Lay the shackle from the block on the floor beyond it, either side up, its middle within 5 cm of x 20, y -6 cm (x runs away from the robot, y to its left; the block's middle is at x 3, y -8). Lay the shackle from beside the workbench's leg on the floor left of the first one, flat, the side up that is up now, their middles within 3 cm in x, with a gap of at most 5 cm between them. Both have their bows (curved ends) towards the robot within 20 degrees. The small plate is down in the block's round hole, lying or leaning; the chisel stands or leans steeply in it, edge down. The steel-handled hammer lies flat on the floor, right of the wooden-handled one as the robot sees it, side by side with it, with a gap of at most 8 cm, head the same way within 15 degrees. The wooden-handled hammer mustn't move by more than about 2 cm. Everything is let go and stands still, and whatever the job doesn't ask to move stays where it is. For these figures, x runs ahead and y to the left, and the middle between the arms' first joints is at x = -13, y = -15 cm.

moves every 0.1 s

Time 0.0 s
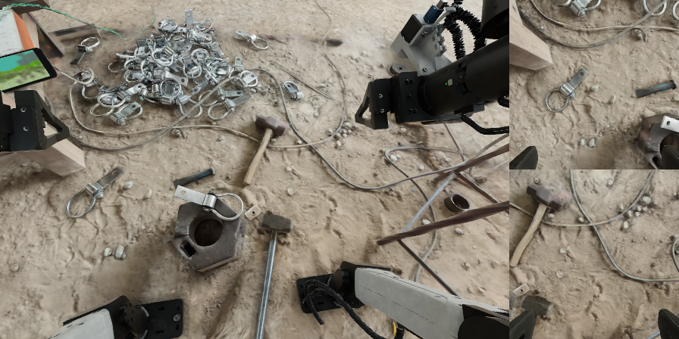C562 R561567313495590544599499514094 L424564295493588547599499515094

R492510492497502500494
R485521484495504500494
R479529478493505500500
R478526476495507500494
R481522478497510499494
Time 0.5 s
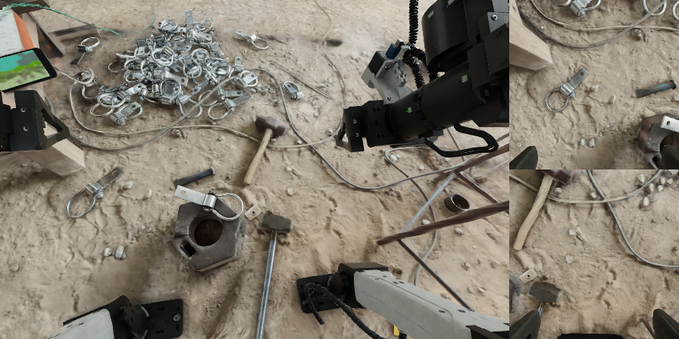C562 R554577307494594534599502514086 L424564295493588547599499515094

R482523479497511499500
R482525479496512499493
R483526479496512499493
R483526480496512499500
R483526480496512499494
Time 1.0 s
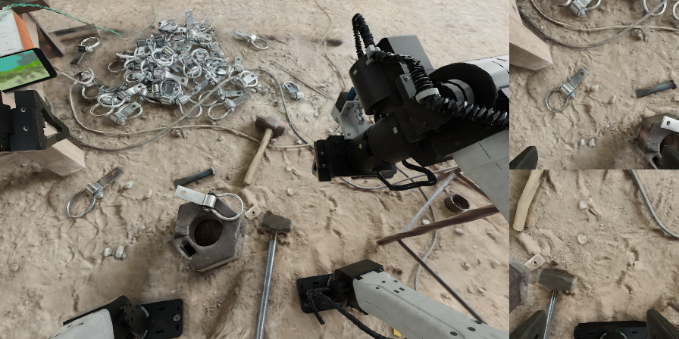C562 R544590296497597523600502507075 L424564295493588547599499515094

R482526480496512500494
R482527479496513500500
R482527479496513500494
R482527479496513499494
R482526479496512499500
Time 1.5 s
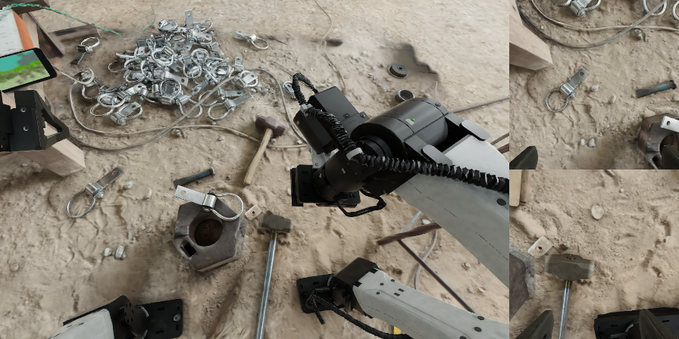C562 R534602286499599513600501499065 L424564295493588547599499515094

R482527479496512499493
R481529479495512499493
R481531479494512499500
R480533479493512499494
R480532479493512500494
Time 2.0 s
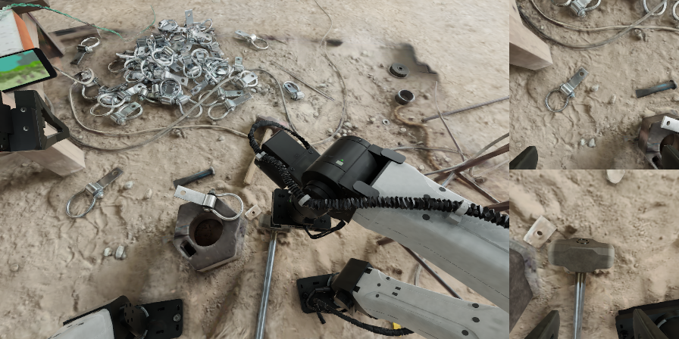C562 R527613278501600506600499491056 L424564295493588547599499515094

R481529481493511501500
R484523485494510501500
R490521489496508501500
R494520492497505500500
R498519493498504500500
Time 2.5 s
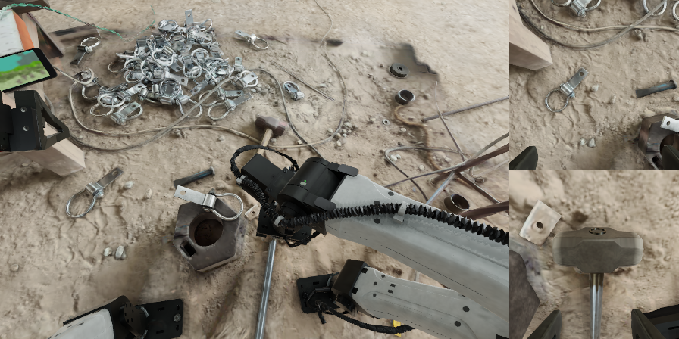C562 R521623274500600501598500483053 L424564295493588547599499515094

R499517494498503499500
R499514494
R500512495
R501512494
R502512494
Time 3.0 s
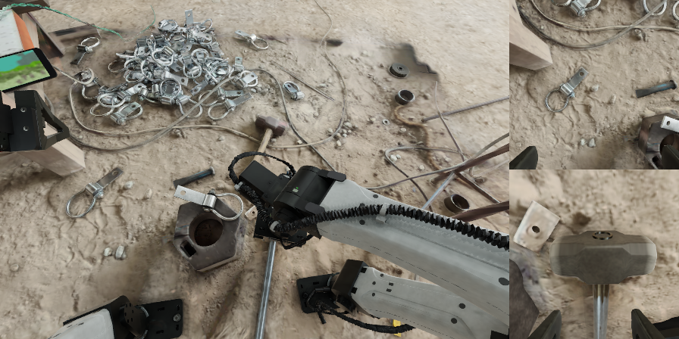C562 R520628274499600501598501481053 L424564295493588547599499515094

R502512493498501498500
R502509494498500498500
R502506494498500498500
R503504494497500498500
R504504493497501498500
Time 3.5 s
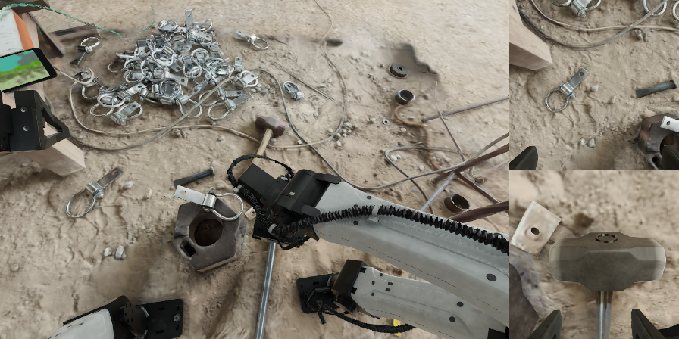C562 R519630274498600502598502481053 L424564295493588547599499515094

R505503493497501497500
R505503493497501497500
R505503494498500497500
R505502495498500498500
R504501496
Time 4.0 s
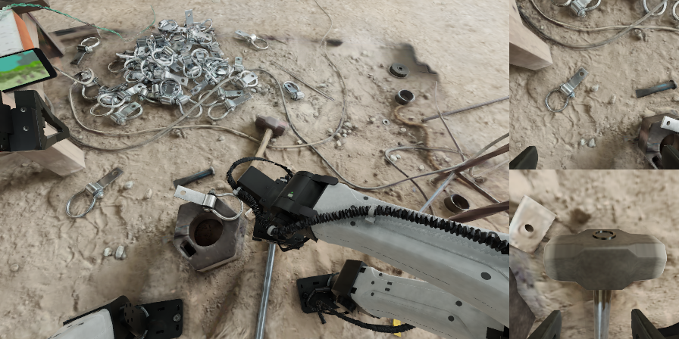C562 R519630273499600500598501481053 L424564295493588547599499515094

R503500497
R503500498
R503500498
R503500498
R503500498
R502500499
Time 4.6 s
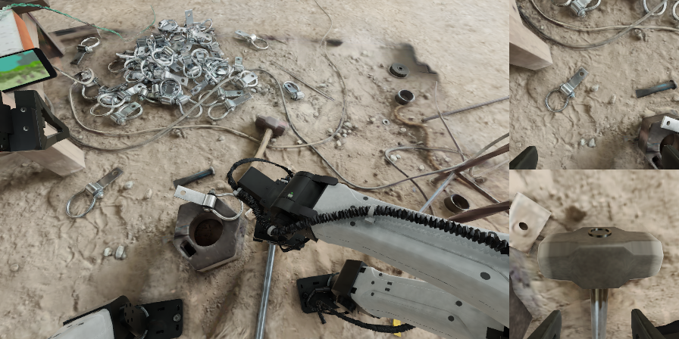C562 R520631272500600499598500481053 L424564295493588547599499515094

hold
hold
hold
R500510498
R501522495500501500500
R499527497
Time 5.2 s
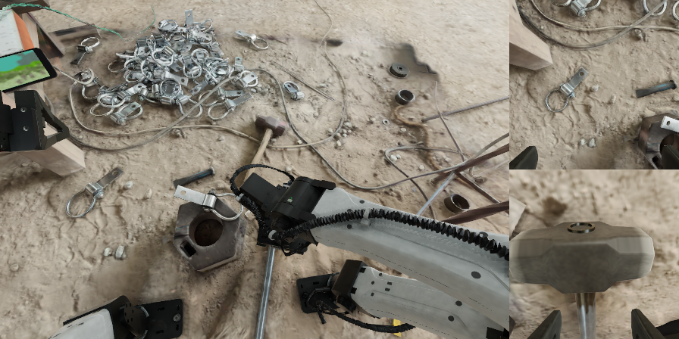C562 R523635269504600497598496481053 L424564295493588547599499515094

R492525503502501503500
R487517509504501505500
R486512510504501506500
R487509509504500505500
R488508508504500504500
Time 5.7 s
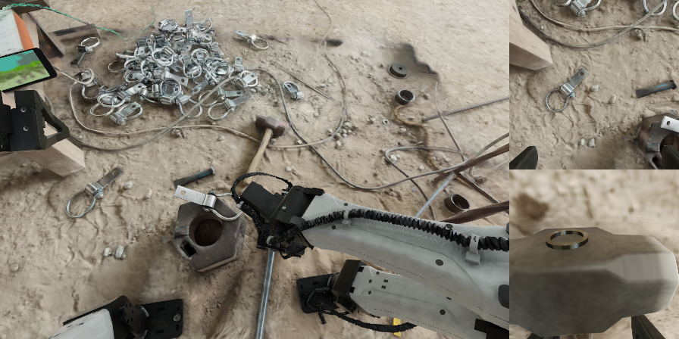C562 R523641269504600496598496480053 L424564295493588547599499515094

R490506507503500504500
R491504507503500504500
R491503506503500503460
R492502506503500503460
R492502506502500503473
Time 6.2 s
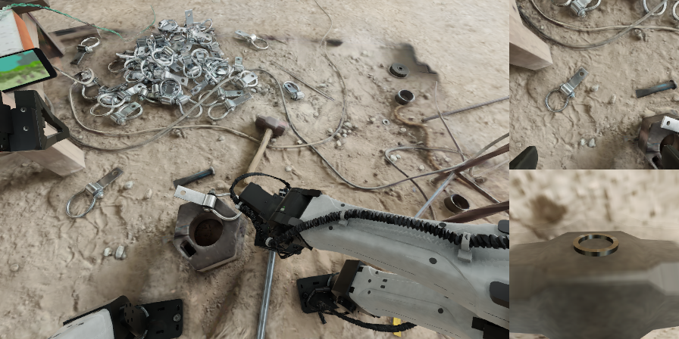C562 R521641269501600498598499481017 L424564295493588547599499515094

R498502504502501500490
R498501504502501500491
R498501504502501500491
R498491504
R498481504
R498467504
R498453504
R495456506503501502490
